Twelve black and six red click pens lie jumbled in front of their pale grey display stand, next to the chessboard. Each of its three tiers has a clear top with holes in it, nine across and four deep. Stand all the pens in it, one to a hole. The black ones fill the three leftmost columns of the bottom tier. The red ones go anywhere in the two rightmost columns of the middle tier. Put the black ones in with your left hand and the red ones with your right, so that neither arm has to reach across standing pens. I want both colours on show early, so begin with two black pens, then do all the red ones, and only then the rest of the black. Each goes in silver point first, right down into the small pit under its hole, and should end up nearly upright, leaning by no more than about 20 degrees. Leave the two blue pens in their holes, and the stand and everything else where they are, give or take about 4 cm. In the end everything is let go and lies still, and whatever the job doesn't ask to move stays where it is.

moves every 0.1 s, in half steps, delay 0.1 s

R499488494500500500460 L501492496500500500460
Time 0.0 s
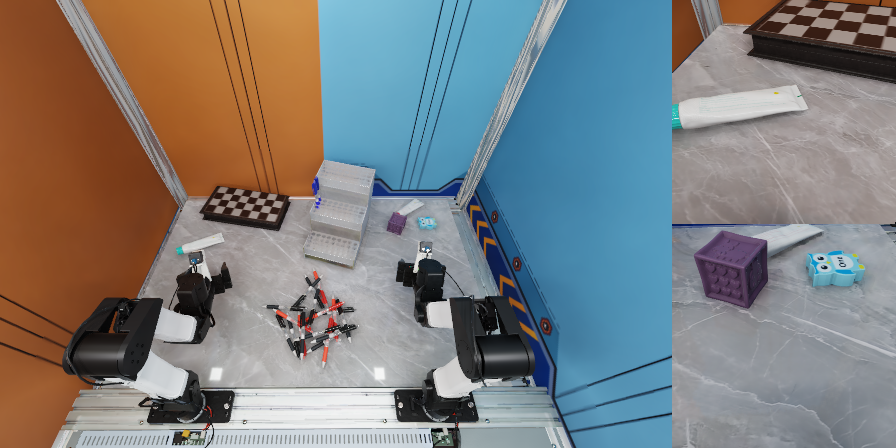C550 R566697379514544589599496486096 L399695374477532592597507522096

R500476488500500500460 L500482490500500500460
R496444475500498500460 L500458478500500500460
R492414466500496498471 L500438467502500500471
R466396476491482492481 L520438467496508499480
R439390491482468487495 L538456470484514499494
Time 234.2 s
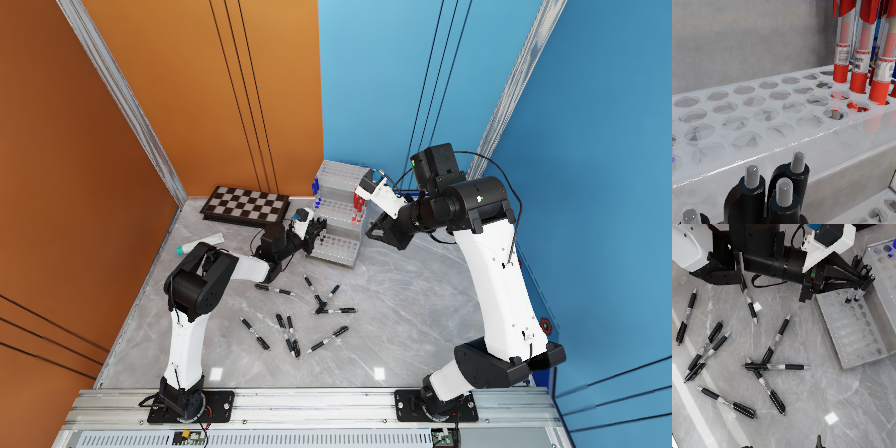C550 R519620349444574536556502583027 L488683406572512569569499428009

hold
hold
hold
L500502500500500502509
L500502500500500500509
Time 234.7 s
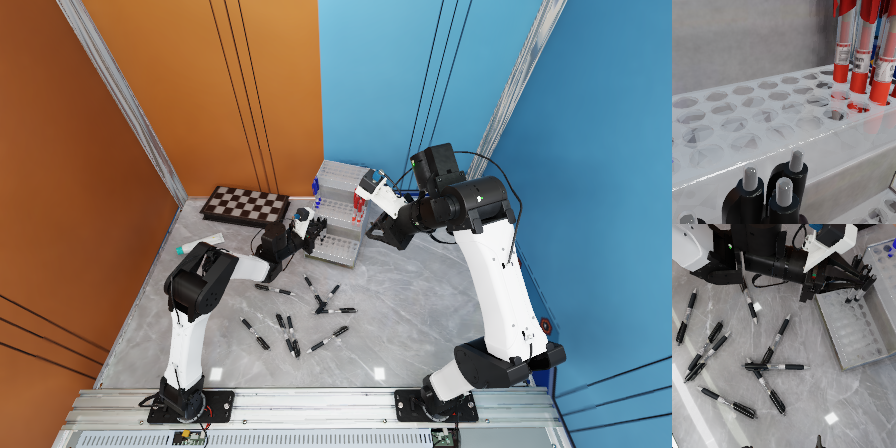C550 R519620349444574536556502583027 L489683406572512569569499428010

L500502500498498500507
L498494500
L498488500
L498488500
L492486497
L487484492
L472478475502500500500
L458472458
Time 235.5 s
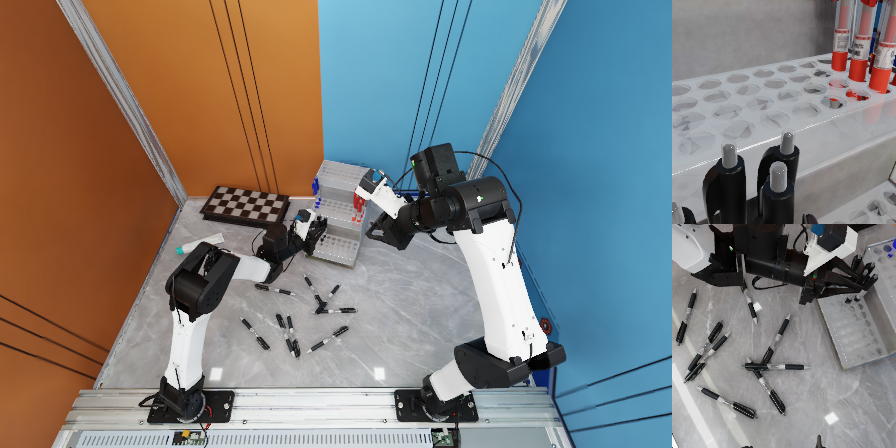C550 R519620349444574536556502583027 L489686405572515568569498428017

L462474437503504519518
L465476433504504535518
L478508415501514567509
L487548398496522593500
L480584371491536612500
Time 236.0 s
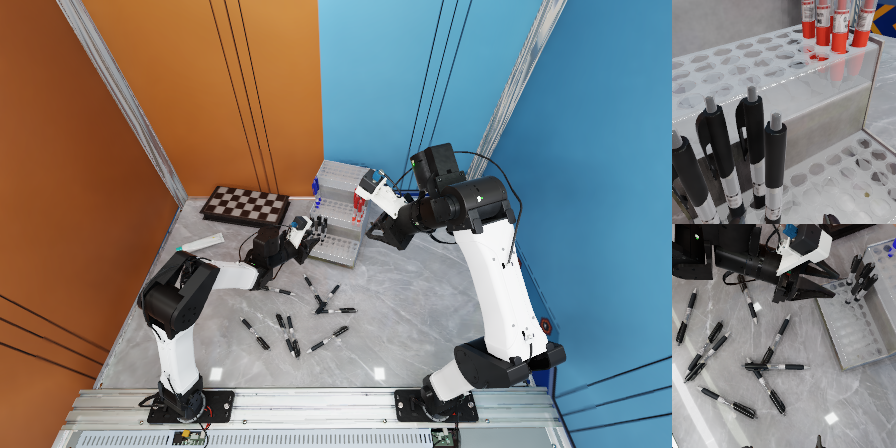C550 R519620349444574536556502583027 L484683394569528566566511426034

L466606346485546623500
L434604330482554625500
L411590320483562623500
L392568317482570615500
L380554315479574610500
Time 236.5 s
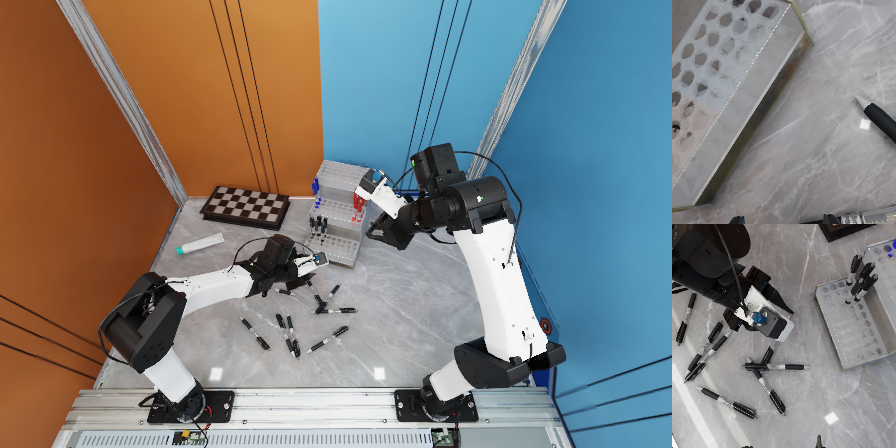C550 R519620349444574536556502583027 L480694367551573545522540411034

L365538316474578603500
L357526317471582598500
L351510326468582590500
L352498336468580582500
L373508366470566566500
